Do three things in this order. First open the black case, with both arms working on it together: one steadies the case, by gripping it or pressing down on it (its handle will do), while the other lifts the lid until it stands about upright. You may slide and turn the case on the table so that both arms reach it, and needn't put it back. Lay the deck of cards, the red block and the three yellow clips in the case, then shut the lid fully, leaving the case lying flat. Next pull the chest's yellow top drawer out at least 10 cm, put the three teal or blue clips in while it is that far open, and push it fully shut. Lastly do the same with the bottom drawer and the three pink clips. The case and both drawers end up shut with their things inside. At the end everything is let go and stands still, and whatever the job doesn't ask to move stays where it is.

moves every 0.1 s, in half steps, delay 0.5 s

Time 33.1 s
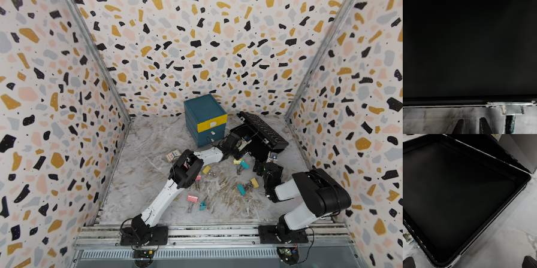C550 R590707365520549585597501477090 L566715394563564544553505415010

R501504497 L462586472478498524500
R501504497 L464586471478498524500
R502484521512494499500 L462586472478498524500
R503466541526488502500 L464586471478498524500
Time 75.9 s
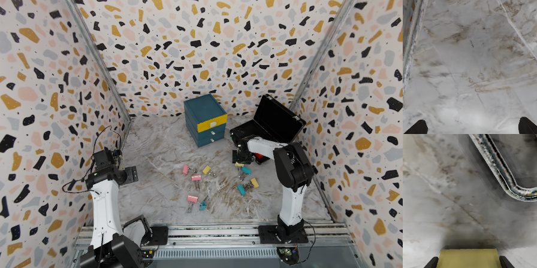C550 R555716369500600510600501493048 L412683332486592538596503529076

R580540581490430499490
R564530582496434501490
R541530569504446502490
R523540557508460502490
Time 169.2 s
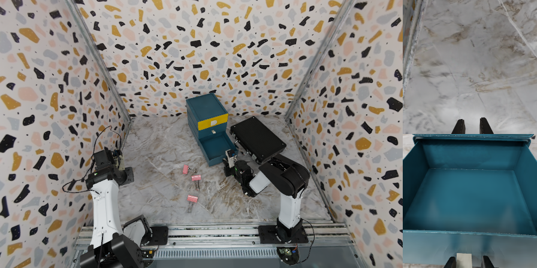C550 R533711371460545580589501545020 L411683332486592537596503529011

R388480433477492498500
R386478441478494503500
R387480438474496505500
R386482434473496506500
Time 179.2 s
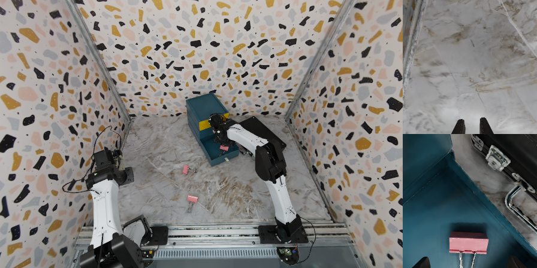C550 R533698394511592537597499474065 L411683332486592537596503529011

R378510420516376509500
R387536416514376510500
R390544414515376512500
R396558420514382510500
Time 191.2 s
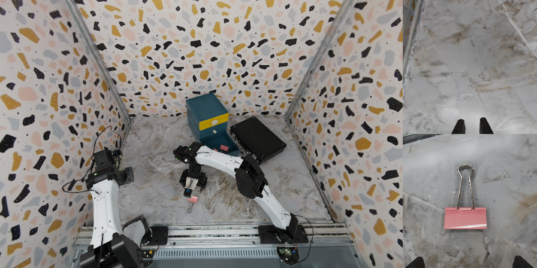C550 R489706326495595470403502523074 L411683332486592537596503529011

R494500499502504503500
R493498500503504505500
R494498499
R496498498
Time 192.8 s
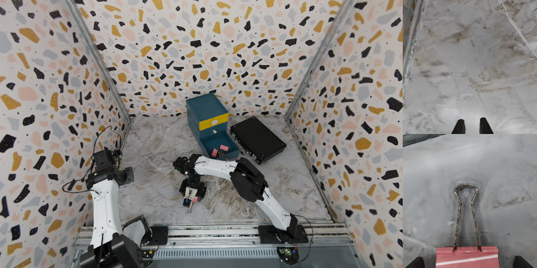C550 R489717320495595470403503524074 L411683332486592537596503529011

R502500499501498497460
R502500499501498497477
R501500502501500497485
R501500502501500497485
R501500502502500499485
R504500499499500498490
R509502496498500497490
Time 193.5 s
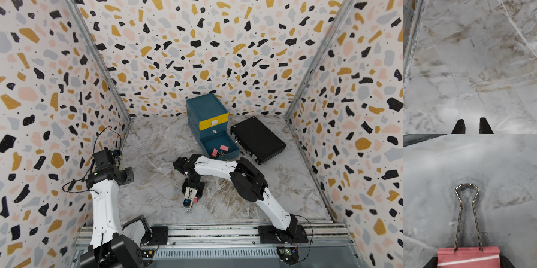C550 R489717320496595470403503524049 L411683332486592537596503529011

R504474502499506498490
R499448510501510502490
R502422547504542507490
R508404581507572514490
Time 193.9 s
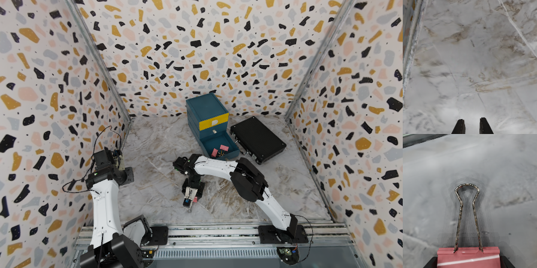C550 R489717320496595470403504524049 L411683332486592537596503529011

R532404606507600510490
R548420617503614508490
R552440612499618503490
R555454605498620501490
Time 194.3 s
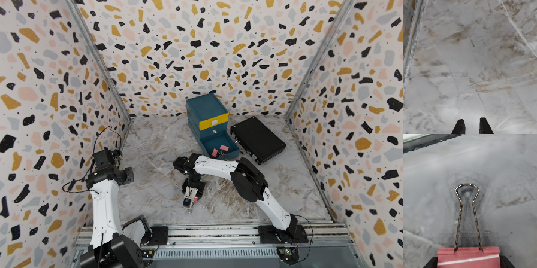C550 R489715320497595469404505526049 L411683332486592537596503529011

R554460606500620500490
R557460611501622502490
R557464618505624504490
R562470619505624504490
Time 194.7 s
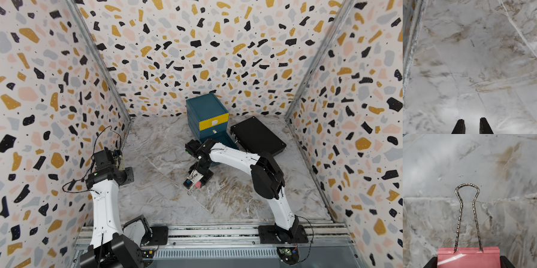C550 R497699334480596479425500567049 L411683332486592537596503529011

R565478623507624503490
R567482626508624504490
R570488627511624505490
R571488628512624504490
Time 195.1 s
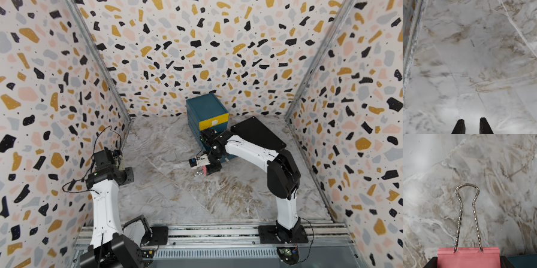C550 R508692348474596491475502597049 L411683332486592537596503529011

R559488636516620509490
R547488647520616516490
R521526630520588520490
R502562609519562521490
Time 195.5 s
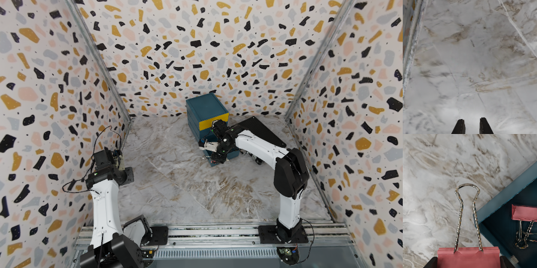C550 R518689361476597505527502596049 L411683332486592537596503529011

R495594568513536516490
R492614539507520510490
R503608515501512502490
R509594506496508498490
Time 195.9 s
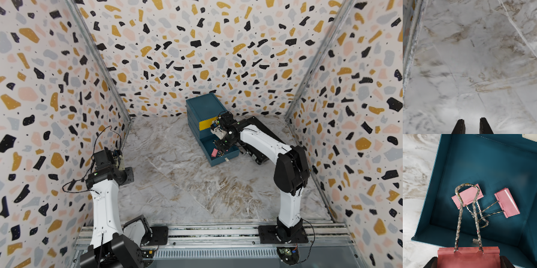C550 R529687378483596522579500562049 L411683332486592537596503529011

R506558513502506499490
R501532519506504501490
R498520523509504503490
R498518523509504503490
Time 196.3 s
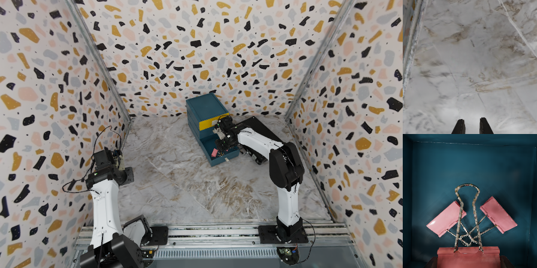C550 R530700383484596525589503546049 L411683332486592537596503529011

R500518522508504502490
R500516522507504503490
R501514519506504501490
R501512516
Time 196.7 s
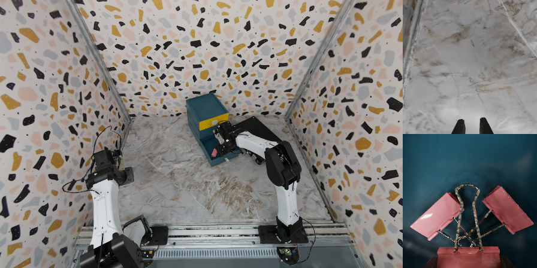C550 R531707381486597522589503545049 L411683332486592537596503529011

R501508509
R501504504
hold
hold
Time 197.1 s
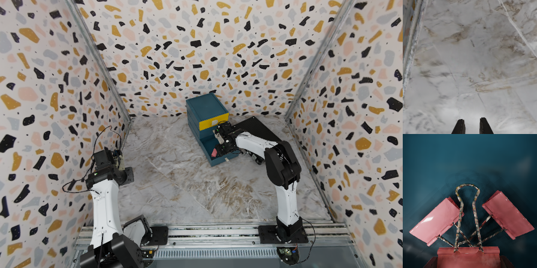C550 R530708382485596523589503545049 L411683332486592537596503529011

hold
hold
R504502492496500498518
R508506487495500496518
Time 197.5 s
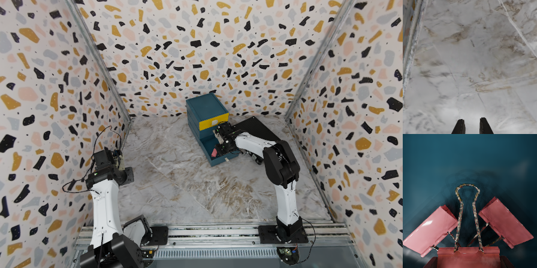C550 R530710384485596525590502544049 L411683332486592537596503529011

R513482480491500494514
R517460472487500492500
R507404488499500498500
R492346513514500507500
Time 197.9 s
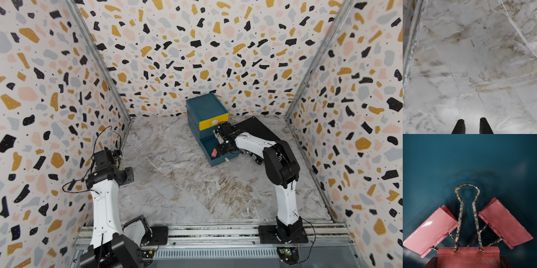C550 R530710384485596525590502544050 L411683332486592537596503529011

R482318524540500521500
R479306526560500532500
R490344499565500533500
R496388483563500533500
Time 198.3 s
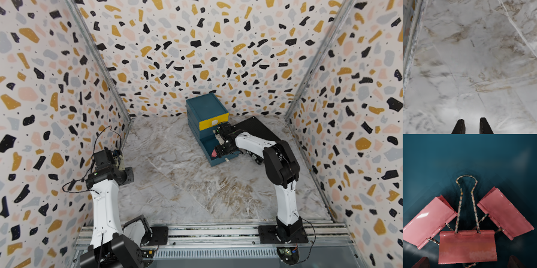C550 R532709382488597521590502543065 L411683332486592537596503529011

R505430461558500529500
R506442451559500531500
R500452457559500531500
R495454470560500532500
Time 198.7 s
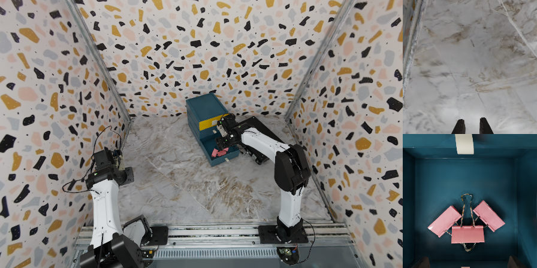C550 R531692384482593533590502543065 L411683332486592537596503529011

R490466492557500532500
R487480499553498530500
R486482507549498527500
R481478510548498526500
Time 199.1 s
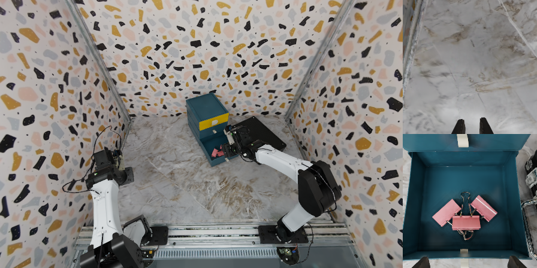C550 R536686375474581553590502543065 L411683332486592537596503529011

R477478515547498524500
R480488513544498523500
R483504511537498519500
R485512510532496515500
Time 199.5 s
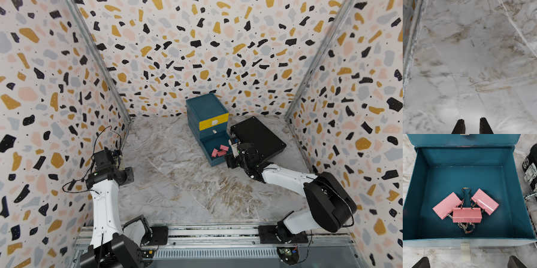C550 R539693368467566567590502543065 L411683332486592537596503529011

R478516524523496509500
R473520535514494503500
R465510552509494499500
R456498568506494498500
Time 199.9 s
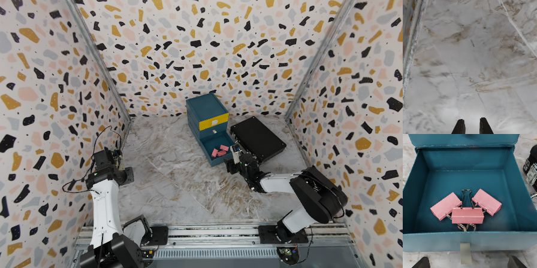C550 R539701367463554575590503543065 L411683332486592537596503529011

R445484591506494501500
R444488604
R441490614500496500500
R439490615
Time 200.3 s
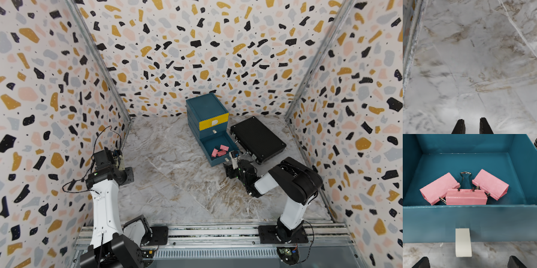C550 R539712367463554576590502543065 L411683332486592537596503529011

R440486612502496499500
R442482608504494499500
R452478587506494501500
R462474566507494503500
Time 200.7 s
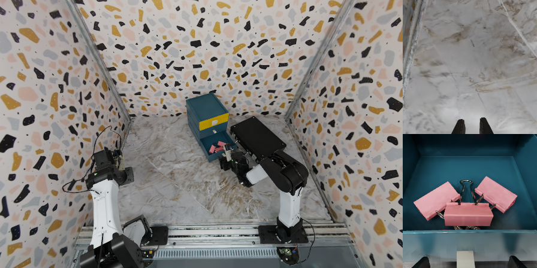C550 R531713382463553576590501543065 L411683332486592537596503529011

R472474548508496504500
R473472542509496503500
R477476530508496504500
R483476521507494503500
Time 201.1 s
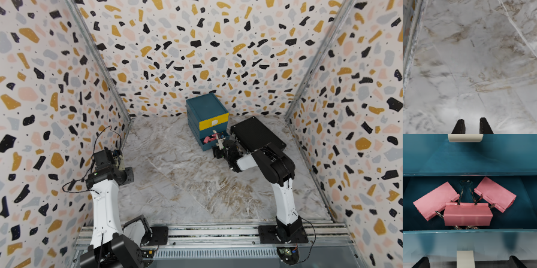C550 R523713400464553577590501543065 L411683332486592537596503529011

R484478513507494503500
R486478512507494503500
R486478512507496503500
R486478512507496503500
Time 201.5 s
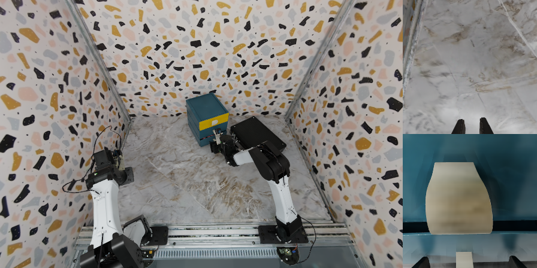C550 R520712407463552577591501542065 L411683332486592537596503529011

R488480511506496501500
R490484507
R494492502
R496496501
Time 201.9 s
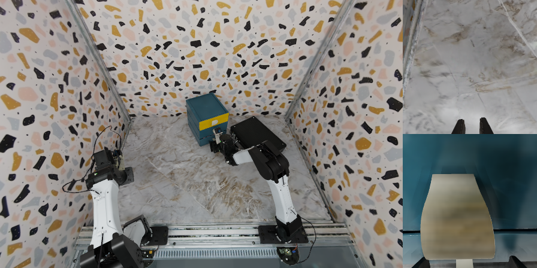C550 R519712408463551578590501543065 L411683332486592537596503529011

R498496501
R498496501
R498496501
R498496501
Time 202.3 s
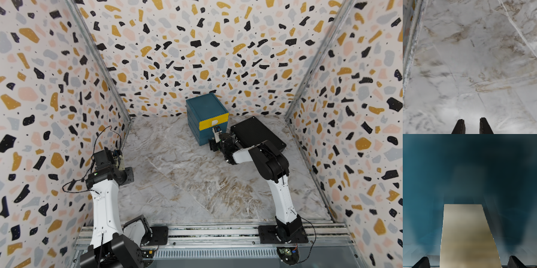C550 R518710409462550578590500544065 L411683332486592537596503529011

R498496501
R498496501
R498496501
R498496501
R498496501
R498496501
R498496501
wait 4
R508482487504502502500
R516468473505502504500
R557472431493510500500
R597478393478516493500
R633482368465524490500
R660492365455530487500
R677506361448536487500
R680522352441536484500
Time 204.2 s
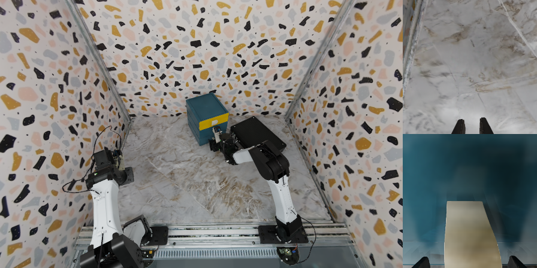C550 R519710408461549578590500544065 L411683332486592537596503529011

R671528346440536485500
R661528341441532487500
R651528340440530489500
R642528341441528491500
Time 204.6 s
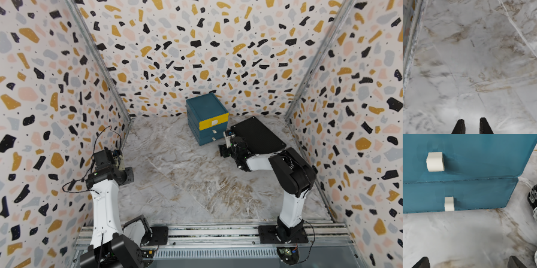C550 R536701390468559574593504537065 L411683332486592537596503529011

R633524342441526494500
R626524339440524497500
R622516340441522498500
R618504345445520500500
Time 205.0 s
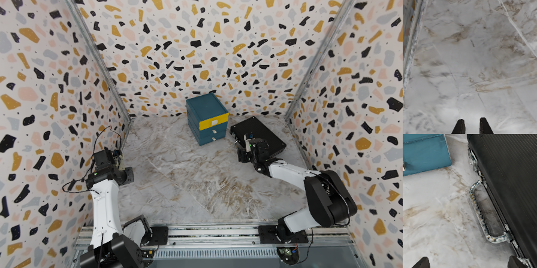C550 R558695376481570568598506521065 L411683332486592537596503529011

R614486364454520499500
R611476381461518499500
R587480411472512497500
R567486439482506495500
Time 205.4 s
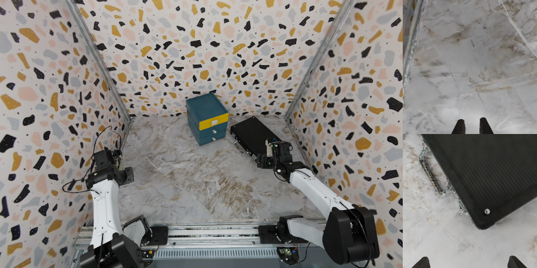C550 R580689359492581558600508502065 L411683332486592537596503529011

R527502458486498497500
R501512468486494500500
R487518473487494502500
R486518476488496503500
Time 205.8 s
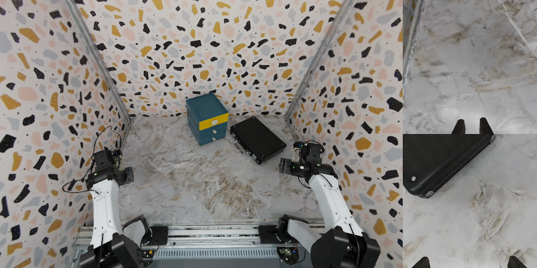C550 R606682343505589546598505479065 L411683332486592537596503529011

R488518474488496503500
R491518475488498503500
R490516478491498504500
R493512483492498503500
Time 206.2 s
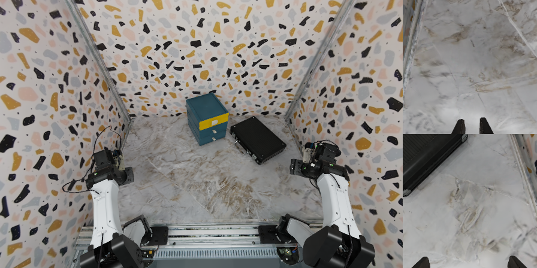C550 R613679340509590544597502477065 L411683332486592537596503529011

R495508489
R496506493
R498504497
hold
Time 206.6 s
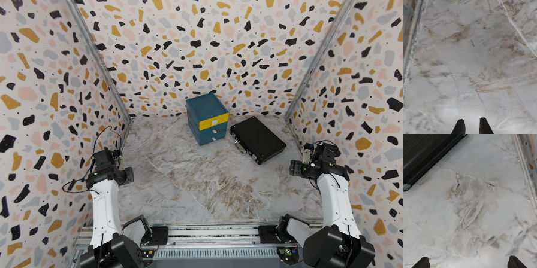C550 R612679338508591541598502478065 L411683332486592537596503529011

R500504500
R498504501
R498504501
hold
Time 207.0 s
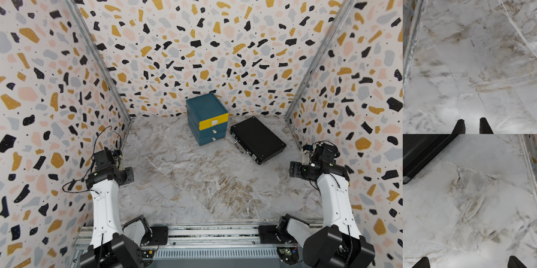C550 R612680336507592539598502479065 L411683332486592537596503529011

hold
hold
hold
L500500500501500502540
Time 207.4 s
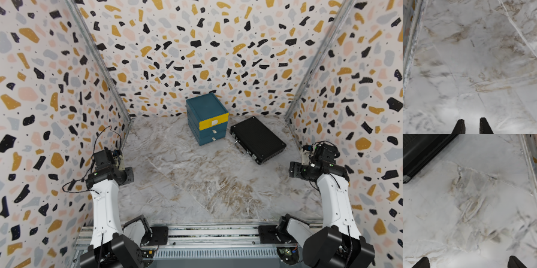C550 R612680336507592539598502479065 L411683332486592537596503529011

L500500500500500500540
L500500500500500500540
L500500500500500500539
L500500500500500500530
L500500500500500500511
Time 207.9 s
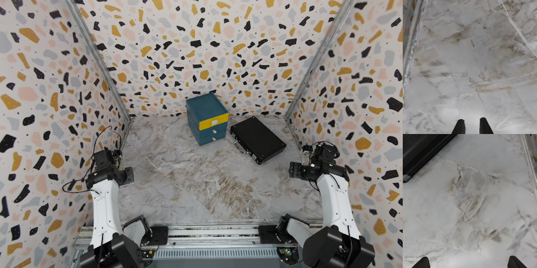C550 R612681336506592538598502479065 L411683332486592537596503529020

hold
hold
hold
hold
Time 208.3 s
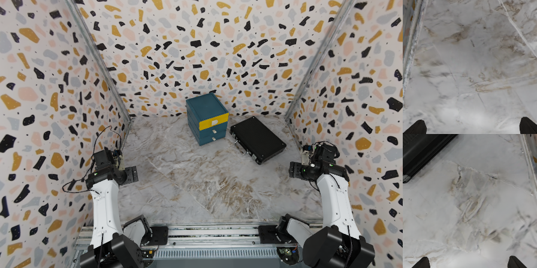C550 R612681336507592538598502479065 L411683332486592537596503529083

hold
hold
hold
hold
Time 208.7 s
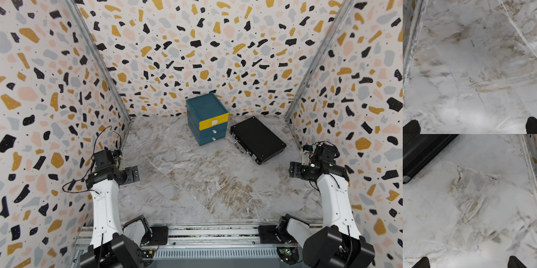C550 R612681336507592539598502479065 L411683332486592537596503529088

hold
hold
hold
hold
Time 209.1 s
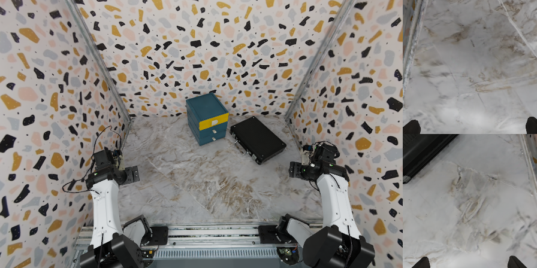C550 R612681336507592539598502479065 L411683332486592537596503529088

hold
hold
hold
hold
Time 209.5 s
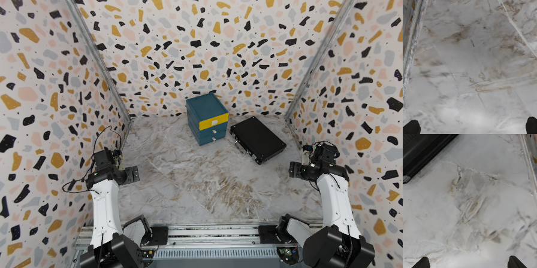C550 R612681336507592539598502479065 L411683332486592537596503529088

done
